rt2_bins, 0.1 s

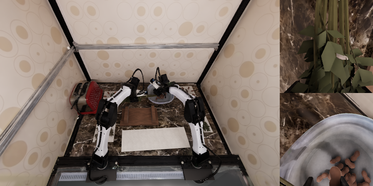R 542 -84 113, 50 31 -81, 68 -72 14, 34. L 481 103 112, 39 -11 -91, -92 -12 -38, 74. Camera -127 67 896, 64 -1 -77, -1 -100 0

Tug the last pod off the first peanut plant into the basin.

0 128 128 128 128 128 128 162 128 128 128 128 128 128 85
